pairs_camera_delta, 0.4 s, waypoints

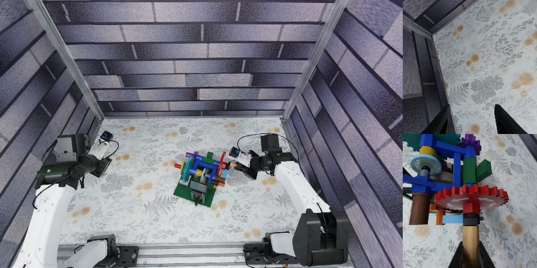R 155 138 831, -58 20 79, 35 -81 47, 17. L -379 92 737, -8 -5 100, 85 51 10, 56. Camera 903, 0 -63 -78

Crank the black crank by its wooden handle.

R: position x=-1 y=+5 z=-1 rotation rx=-5.1 ry=-1.3 rz=-0.2 grip=-17 | L: rotation rx=-0.1 ry=+0.1 rz=-0.1 grip=-1
